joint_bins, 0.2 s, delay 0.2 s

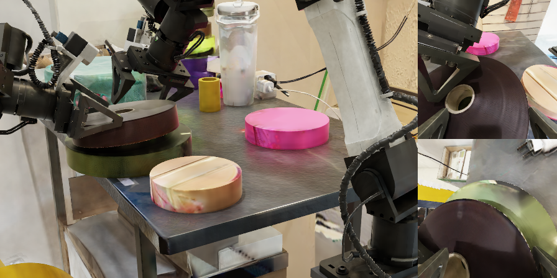R joints 14 113 96 -42 -13 13, 475 -198 95, 43 33 -84, 14 -94 -30, 94. L joints -36 137 110 -5 56 29, 406 -115 102, -10 -95 -30, -99 11 -2, 94. Camera -459 160 350, 84 -44 -32, -48 -88 -3

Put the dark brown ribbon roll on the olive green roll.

128 128 127 129 129 129 255 128 128 127 127 130 128 255
